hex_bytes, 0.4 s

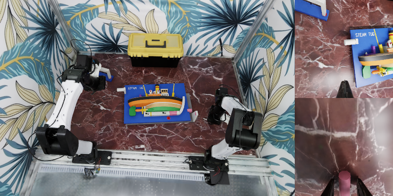R 378 962 399, 2 100 -1, -37 0 -93, 32. L -222 755 503, 25 88 41, 97 -24 -7, 0. Camera 979, 1 87 50, 100 -1 0

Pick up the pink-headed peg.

8007FF805800800800FFF800800800800800800FFF
